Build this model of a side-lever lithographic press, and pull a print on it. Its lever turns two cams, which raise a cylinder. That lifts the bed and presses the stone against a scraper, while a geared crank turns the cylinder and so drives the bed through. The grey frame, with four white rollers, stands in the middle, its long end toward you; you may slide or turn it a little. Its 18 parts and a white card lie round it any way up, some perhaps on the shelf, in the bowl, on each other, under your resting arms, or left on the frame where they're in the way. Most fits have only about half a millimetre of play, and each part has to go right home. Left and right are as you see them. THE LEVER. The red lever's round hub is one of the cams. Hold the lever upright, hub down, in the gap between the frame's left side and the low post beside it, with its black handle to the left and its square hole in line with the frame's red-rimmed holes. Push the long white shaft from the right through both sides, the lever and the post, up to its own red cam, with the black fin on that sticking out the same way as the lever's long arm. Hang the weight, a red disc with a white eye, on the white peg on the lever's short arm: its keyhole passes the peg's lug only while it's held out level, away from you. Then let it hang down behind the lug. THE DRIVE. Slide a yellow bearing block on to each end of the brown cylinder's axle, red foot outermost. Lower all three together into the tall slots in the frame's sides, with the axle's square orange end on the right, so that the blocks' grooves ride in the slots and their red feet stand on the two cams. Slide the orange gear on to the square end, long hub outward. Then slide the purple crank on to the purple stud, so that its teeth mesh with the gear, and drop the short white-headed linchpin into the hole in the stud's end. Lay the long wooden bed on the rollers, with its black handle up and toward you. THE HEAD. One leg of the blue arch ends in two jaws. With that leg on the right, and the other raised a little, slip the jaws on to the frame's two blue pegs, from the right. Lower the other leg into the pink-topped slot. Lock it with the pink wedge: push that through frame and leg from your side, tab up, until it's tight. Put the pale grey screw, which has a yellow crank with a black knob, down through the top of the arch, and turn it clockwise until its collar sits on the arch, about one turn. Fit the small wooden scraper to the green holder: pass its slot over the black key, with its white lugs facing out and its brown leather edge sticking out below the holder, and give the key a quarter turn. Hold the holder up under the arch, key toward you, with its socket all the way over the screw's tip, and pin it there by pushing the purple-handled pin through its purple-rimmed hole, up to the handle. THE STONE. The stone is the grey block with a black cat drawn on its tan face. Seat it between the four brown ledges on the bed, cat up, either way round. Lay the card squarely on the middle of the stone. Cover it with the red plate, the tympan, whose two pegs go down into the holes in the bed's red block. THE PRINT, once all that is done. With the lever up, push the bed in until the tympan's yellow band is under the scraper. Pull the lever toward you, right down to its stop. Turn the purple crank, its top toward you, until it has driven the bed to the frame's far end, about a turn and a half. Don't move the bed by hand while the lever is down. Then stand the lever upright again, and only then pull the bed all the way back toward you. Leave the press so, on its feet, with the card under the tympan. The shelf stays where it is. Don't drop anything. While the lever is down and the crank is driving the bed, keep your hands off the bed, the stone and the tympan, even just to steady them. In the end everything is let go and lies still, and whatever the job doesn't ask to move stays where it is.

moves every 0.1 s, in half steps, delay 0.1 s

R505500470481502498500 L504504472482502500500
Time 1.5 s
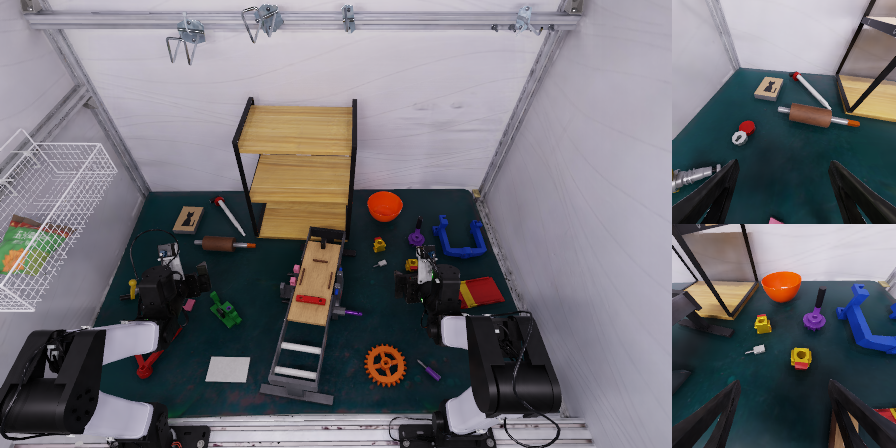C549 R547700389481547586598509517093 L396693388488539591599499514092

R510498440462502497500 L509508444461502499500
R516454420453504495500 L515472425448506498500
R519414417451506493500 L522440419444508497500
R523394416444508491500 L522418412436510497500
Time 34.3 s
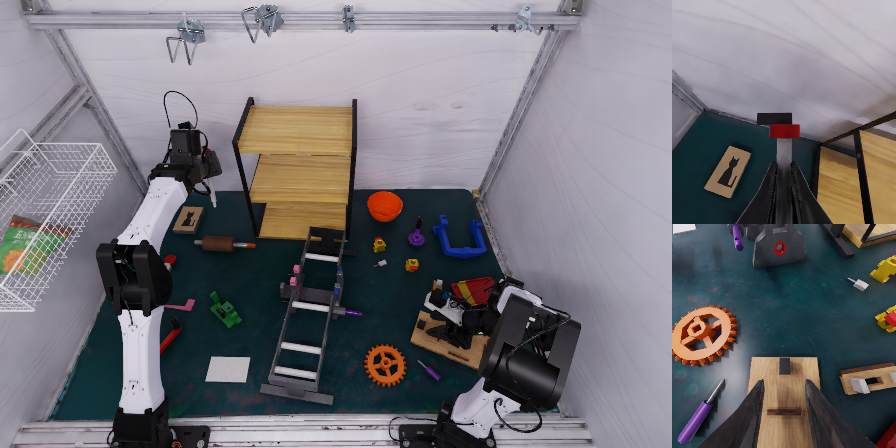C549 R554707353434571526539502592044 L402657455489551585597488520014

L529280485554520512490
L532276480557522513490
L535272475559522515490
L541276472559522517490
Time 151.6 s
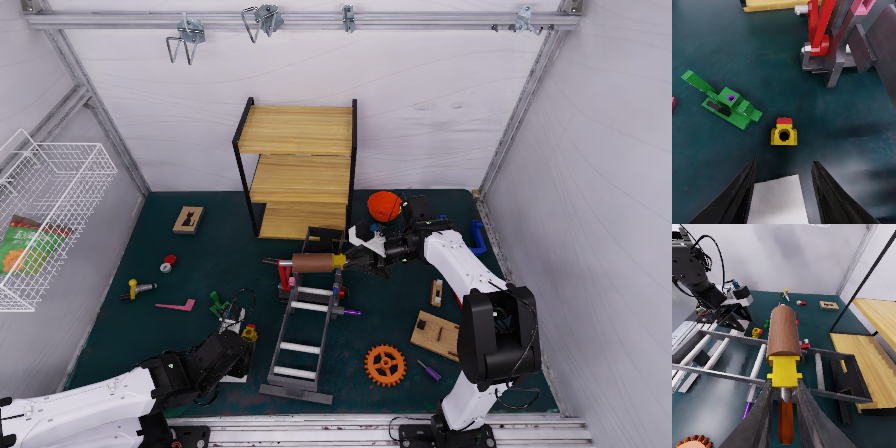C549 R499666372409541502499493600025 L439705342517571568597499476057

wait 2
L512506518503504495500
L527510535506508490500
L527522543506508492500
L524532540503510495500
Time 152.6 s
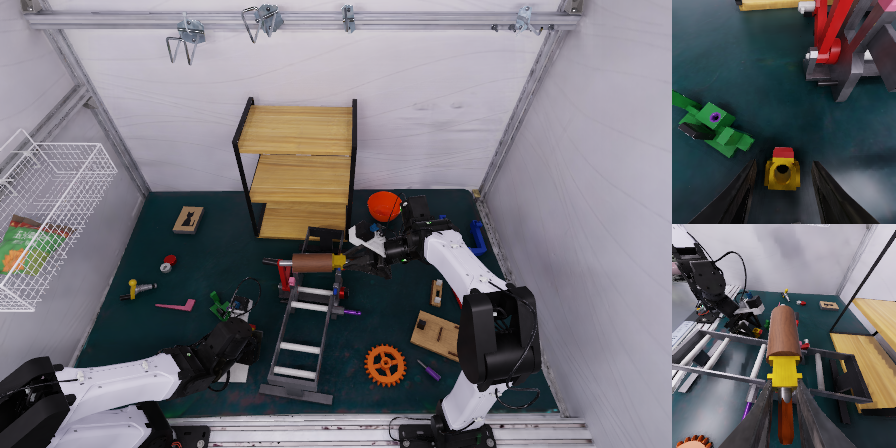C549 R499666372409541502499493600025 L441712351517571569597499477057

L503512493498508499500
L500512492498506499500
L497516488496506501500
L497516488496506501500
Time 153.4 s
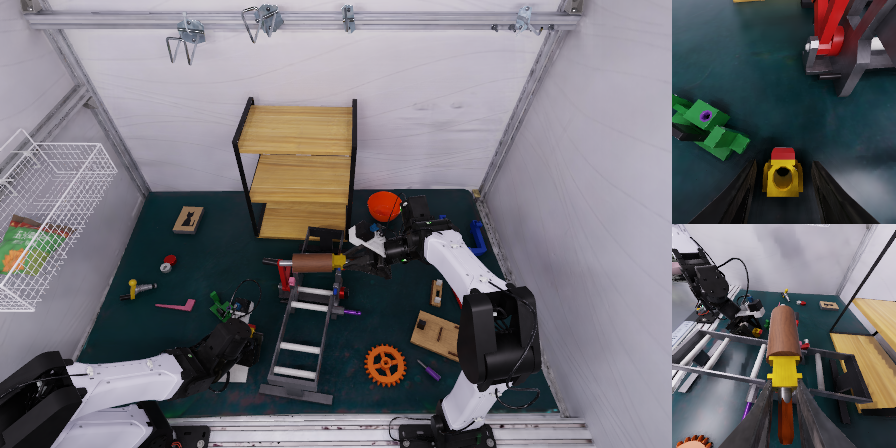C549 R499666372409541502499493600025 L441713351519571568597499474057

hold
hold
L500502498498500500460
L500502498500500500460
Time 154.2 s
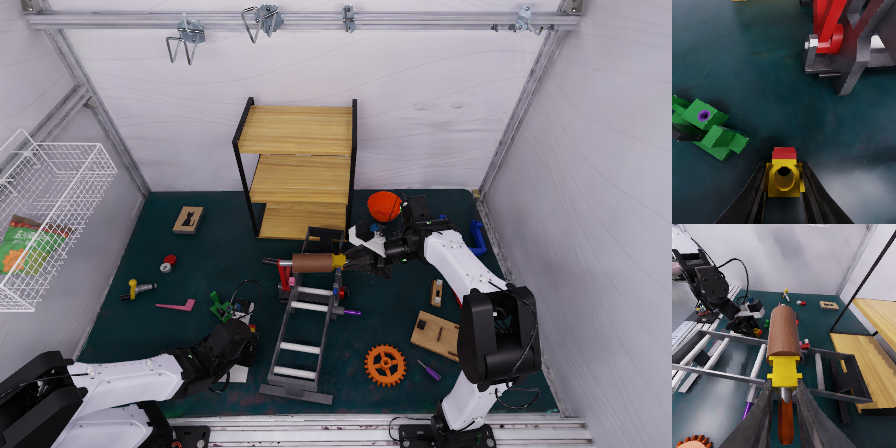C549 R499666372409541502499493600025 L441713350519571568597499474033

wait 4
R489506498498514499490 L497496497498500500490
R477510499498526499490 L494492493495500503490
R467520481492532502490 L494488491492498502490
R458522469491534504490 L496482493490496500490
R463530464489528505490 L499472496485492495490
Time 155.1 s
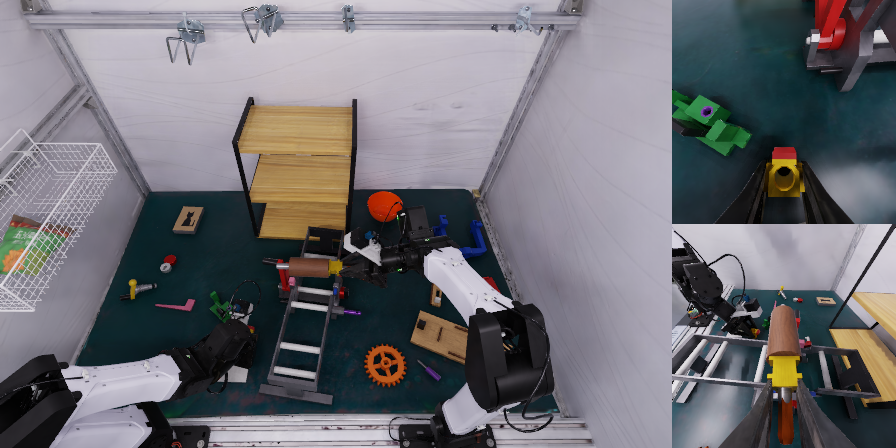C549 R496669366410542510509496600025 L440713349518573566597500474033

R473532463491522504490 L501464498481486490490
R485518487495516505490 L504456501471476480490
R493508506499512504490 L506456501459468475490
R496500517503508503490 L507456503449458467490
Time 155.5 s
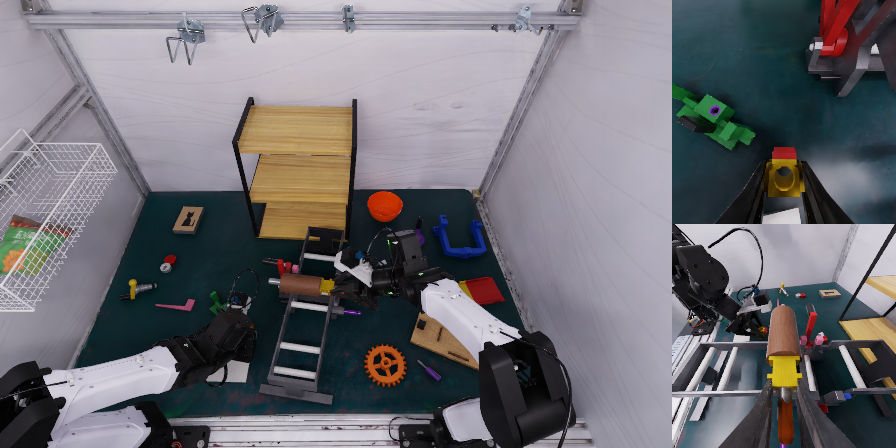C549 R493673360410542513516503599025 L441707350518579559598490483033

R497500515505506503490 L508462500440454465490
R498504511504504501490 L509466494434450462490
R498506509 L510464491429448461490
R497506507 L513456493426444458490
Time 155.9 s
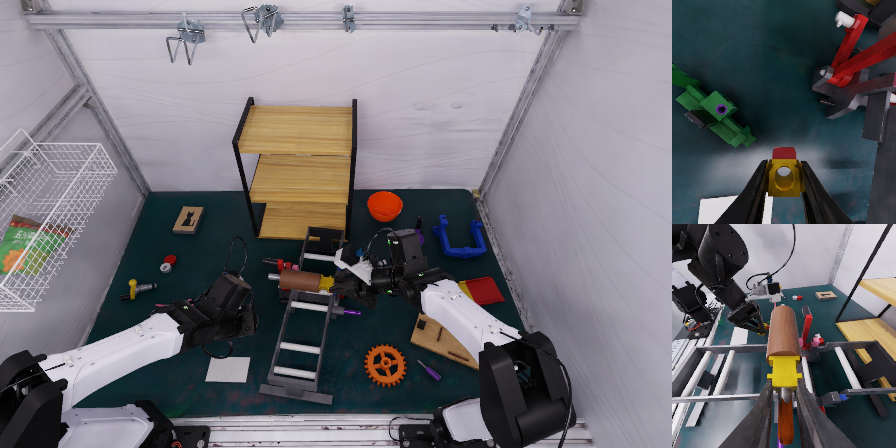C549 R492673362410541516518501598025 L442699355522590538594470517033

R499506504 L516450496424442456490
R499504502 L516450496424442458490
R498504500 L515450494427446460490
R498504499 L517450492427446460490
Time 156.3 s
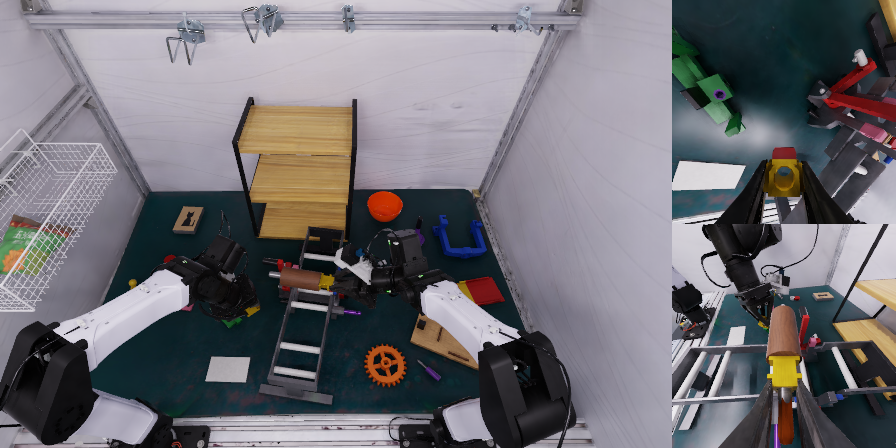C549 R492673362410541517518500598025 L444693360531593519579463549033

R500504498 L517446492428446457490
R500504498 L517444494428446457490
R500504500 L518442496428448457490
R500504500 L520442499431450459490
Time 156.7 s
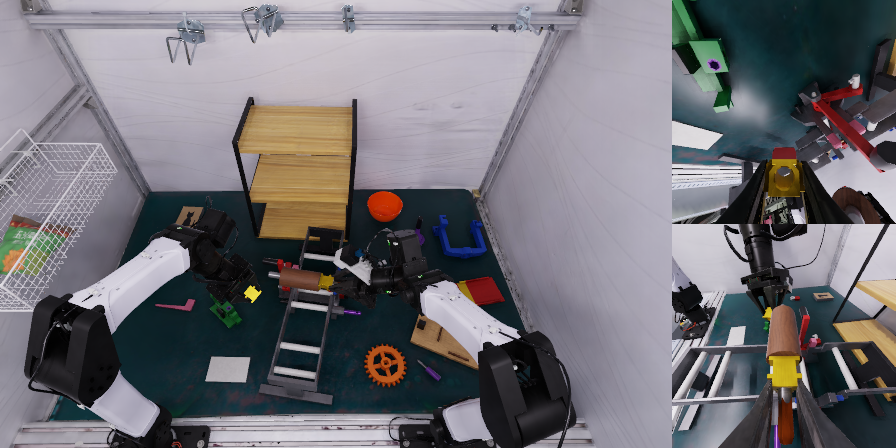C549 R492673362410541517518500598025 L445686365547588503555468577033

L520444499431450459490
L522446499435454462490
L521446501438456463490
L519452502447462467490
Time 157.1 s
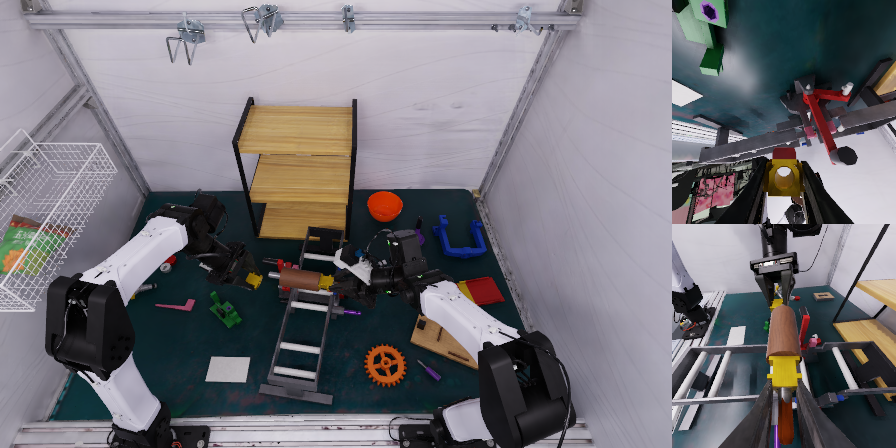C549 R492673362410541516518500598025 L447681369562579494530483594033

L515458503454468472490
L521470493467480481490
L528476487479492489490
L525482484486496493490
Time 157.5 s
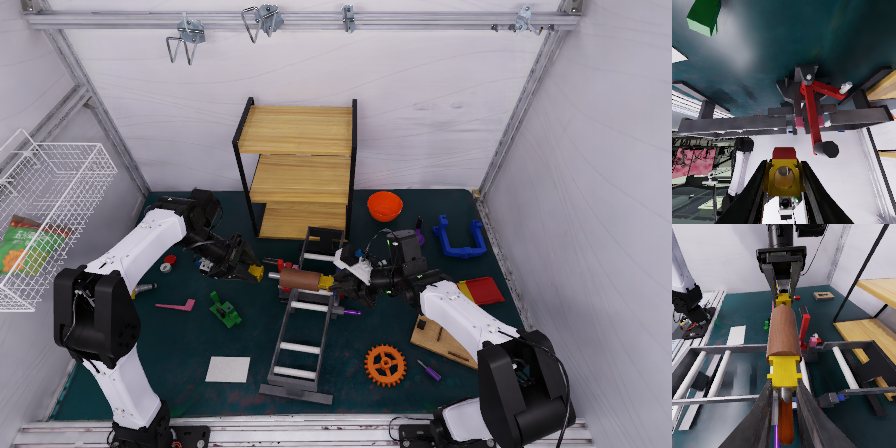C549 R492673362410541516518500598025 L448678371569572492518494598034

L519484485488498495490
L512484489490498494490
L508484492490498494490
L508484492490498494490
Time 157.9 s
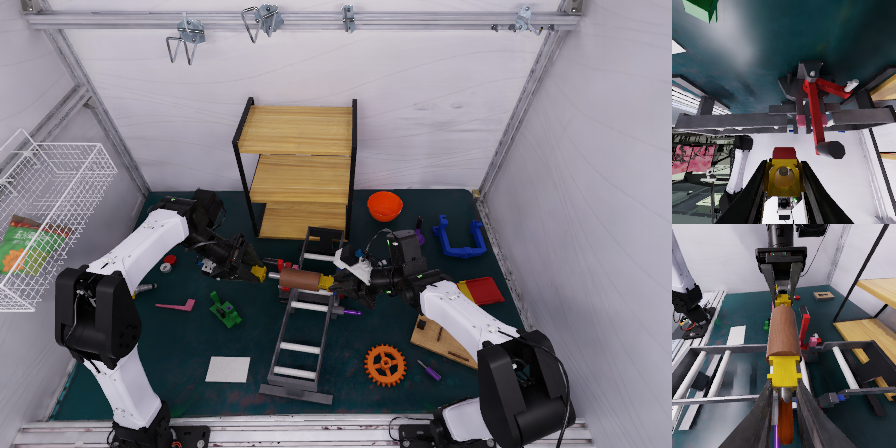C549 R492673362410541516518500598025 L450678370569572491518495598034

L508484492490498494490
L508486490491498496490
L504492491491498498490
L503498493494500499490
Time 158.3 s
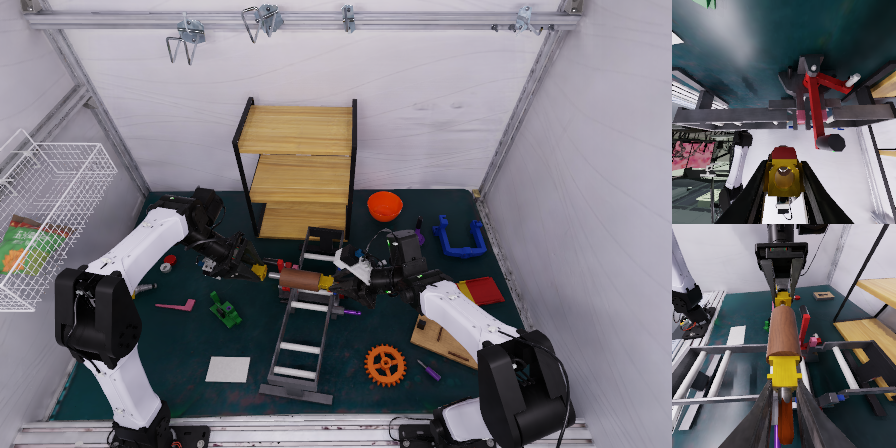C549 R492673362410541516518501598025 L450676369571570490517497599033

L501500496
hold
hold
hold
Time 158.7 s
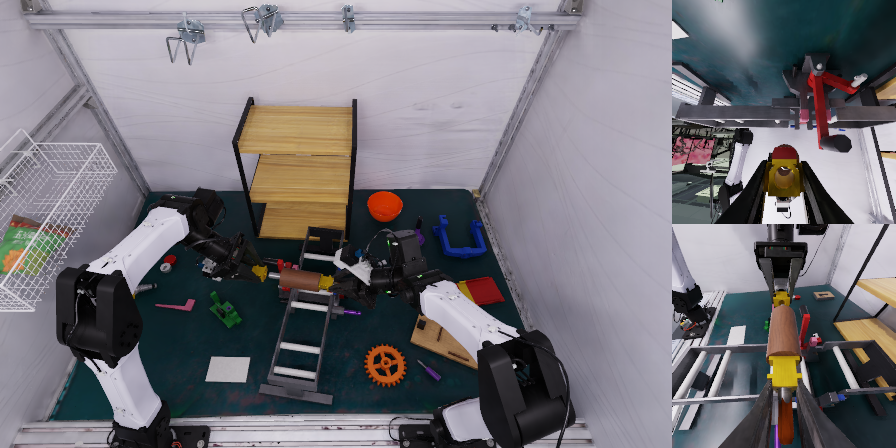C549 R492673362410541516518501598025 L450676369571570488517499599033

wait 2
L505502503
L508504506
L508504506
L504504507
L502502508
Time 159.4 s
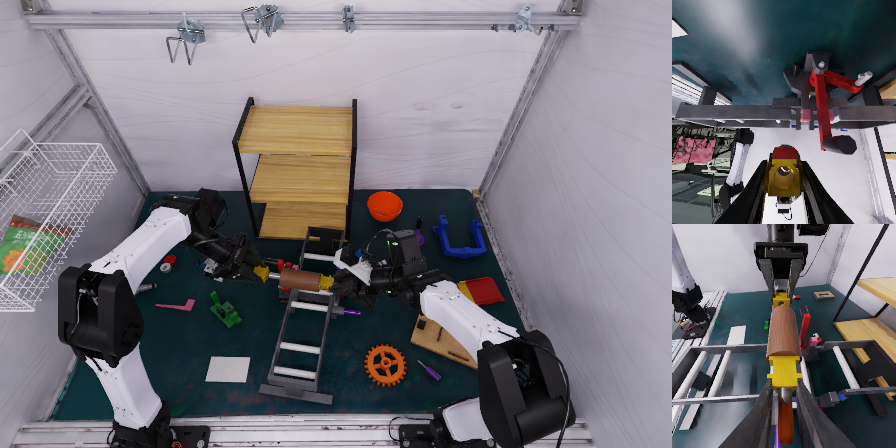C549 R492673362410541516518501598025 L451676368570570487518500598033

L500500508
L500500508
L499502506
L499502506
L499502504
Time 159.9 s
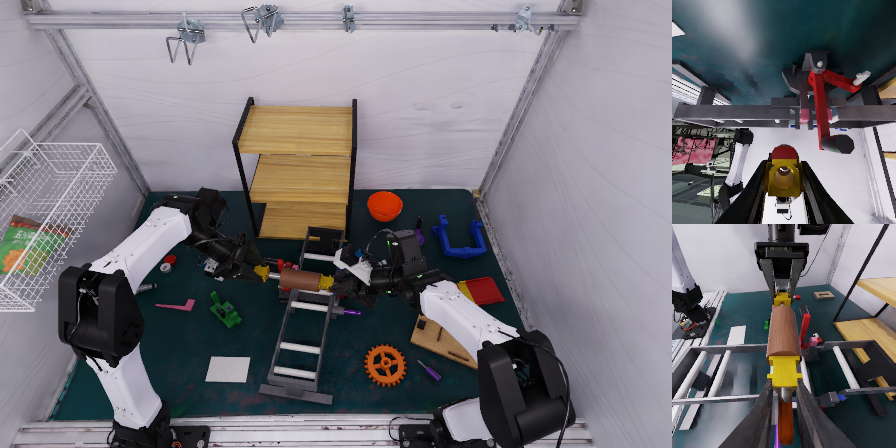C549 R492673362410541516518501598025 L452676369571570488518499598033

hold
hold
hold
hold
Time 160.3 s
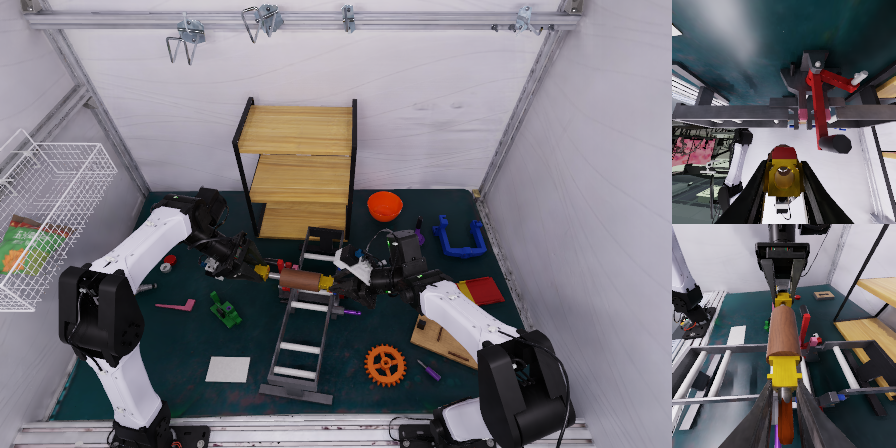C549 R492673362410541516518501598025 L452676369571570489518498598033

L490502502510500498490
L481502507519500495490
L484502502516500496490
L487492497512498497490
L499482496510500498490
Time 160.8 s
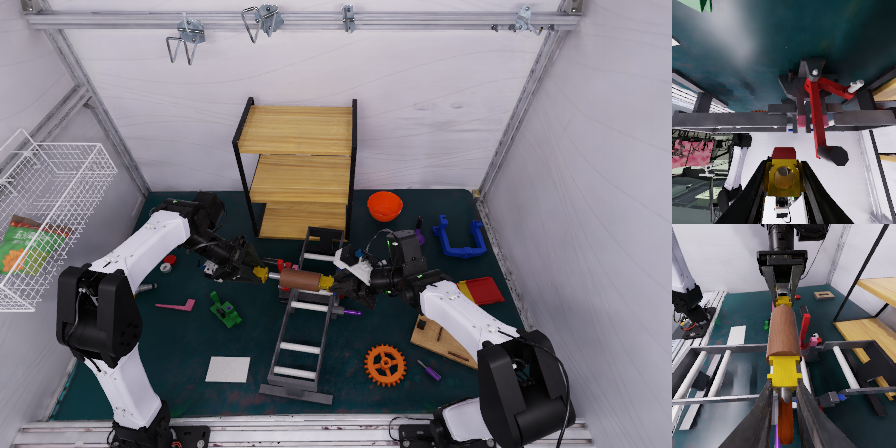C549 R492673362410541516518501598025 L450678370571570492517495598033

L506484490508500498490
L509486487506502499490
L507488488
L507486488
